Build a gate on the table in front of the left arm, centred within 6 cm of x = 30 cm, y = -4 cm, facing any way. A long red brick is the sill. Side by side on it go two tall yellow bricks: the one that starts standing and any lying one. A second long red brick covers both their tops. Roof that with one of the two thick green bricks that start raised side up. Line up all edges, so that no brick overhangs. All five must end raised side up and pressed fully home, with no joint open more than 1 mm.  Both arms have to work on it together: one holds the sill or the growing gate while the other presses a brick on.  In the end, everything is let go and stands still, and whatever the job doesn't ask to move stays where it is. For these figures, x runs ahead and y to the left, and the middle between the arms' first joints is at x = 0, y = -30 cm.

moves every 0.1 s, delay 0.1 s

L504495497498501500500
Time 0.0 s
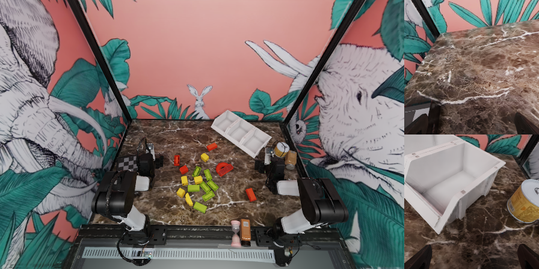C551 R597707372515550585599486491092 L431704378478541589597522514092

L509490494496503500500
L516483489493505500500
L521478488492506500500
L524483486489507499500
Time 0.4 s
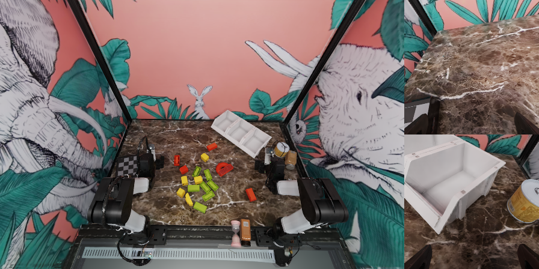C551 R597707372515550585599486491092 L435700375482545587597522509092

L524490484487507499500
L524496481484506499500
L525497479483506499500
L526495478484506498500
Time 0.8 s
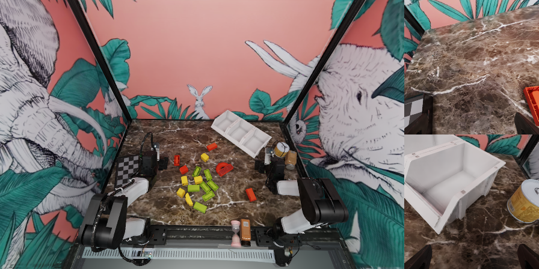C551 R597707372515550585599486491092 L443697370489556582597523497092

L525492477484506498500
L526492475483506498500
L527491475482506498500
L530492472481506497500
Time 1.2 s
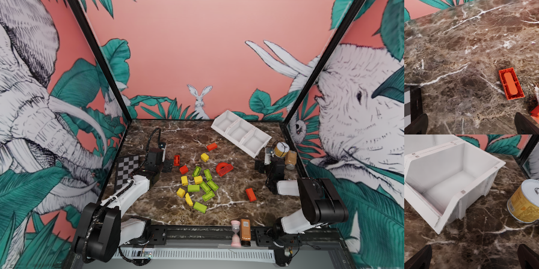C551 R597707372515550585599486491092 L452694364496568573597521485092

L531493470480506497500
L532494467479506496500
L533495466478506496500
L521499474483503498500
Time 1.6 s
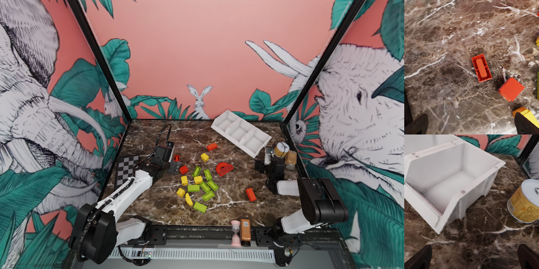C551 R597707372515550585599486491092 L463691356505579561595515473092

L519502475483502498500
L517501476484502498500
L517497480487502498500
L518493483489502498500
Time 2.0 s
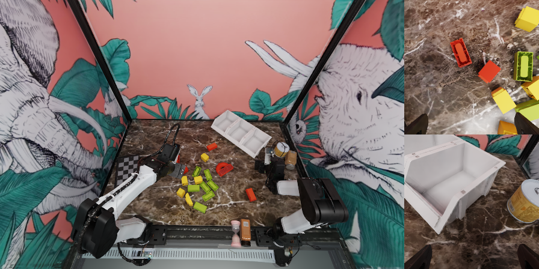C551 R597707372515550585599486491092 L469692350507587549594510468092

L514494485490501498500
L513494487490500498500
L509495490493500499500
L507495491494500499500
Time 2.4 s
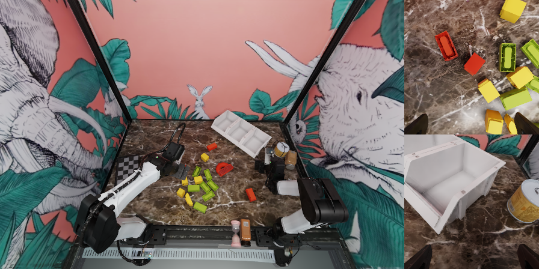C551 R597707372515550585599486491092 L473690346510591541593506465092

L507495492494500499500
L508494493494500499500
L508493494495500499500
L507494494496500499500
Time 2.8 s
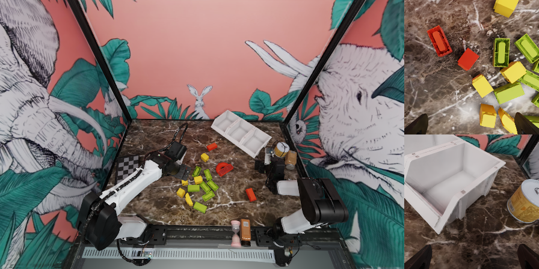C551 R597707372515550585599486491092 L476690344511593536593503464092

L506494494496500499500
L505495495497499499500
L503495497
L502496498
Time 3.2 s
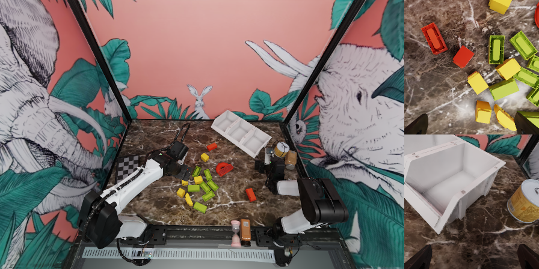C551 R597707372515550585599486491092 L477689342511594534593502463092

L501495499
L502495500
L502495500
L502495500
L502495500
L502495500
L502495500
L502495500
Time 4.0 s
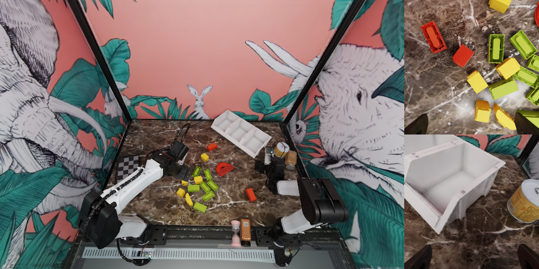C551 R597707372515550585599486491092 L477689342511594533593502464092

L501496500
hold
hold
hold
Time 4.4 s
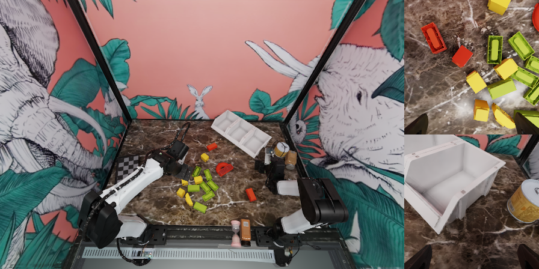C551 R597707372515550585599486491092 L477688342511594533593501464092

hold
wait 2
R500492494 L501505501499496500500
R500485489 L502510501499493500500
R498476480 L502516501498488501492
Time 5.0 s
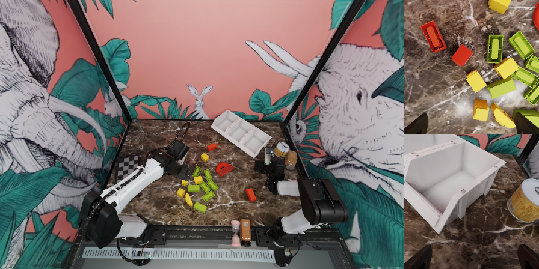C551 R597706371515550585599486491092 L478689342511594532594501466092

R496473474499499500500 L502519501499485501492
R487483471494498500500 L500520502499484501478
R478495470490496500500 L498519502500485501482
R467507475485494500500 L497519502500486502481
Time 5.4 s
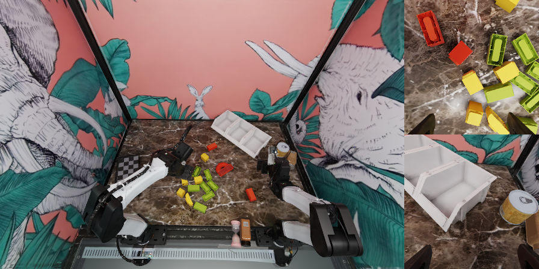C551 R593695364512548587599486495092 L479693342507595530598500478067

R464508481484495500500 L497518501500487502490
R469504488486497500500 L497517501500489502495
R469501496489498500500 L496518500500488502500
R469504501489498499500 L496520500500487502500
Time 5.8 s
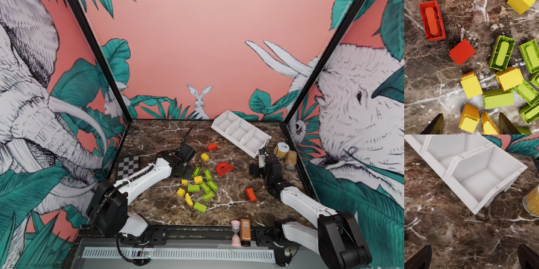C551 R581696361504558581599485505092 L480696342504595530599499488058

R464507504488497499500 L497522500499485503500
R476505503491499499500 L496518500499488503500
R476503506491499500500 L496517500500488502500
R473504509491499500500 L495516500500488502500
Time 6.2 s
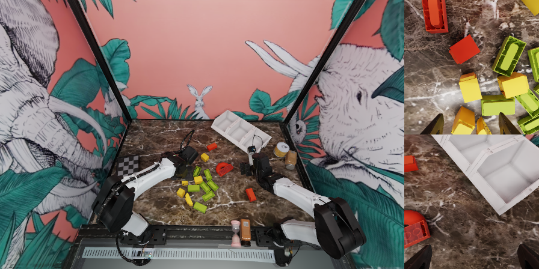C551 R570699362500568574598486513092 L481701343500596528600500501058

R464505514490497500500 L496519500500487502500
R472504510492498500500 L495518499499490503500
R474504511492498500500 L494517498500490503500
R472505513490497500500 L494515498500491503500
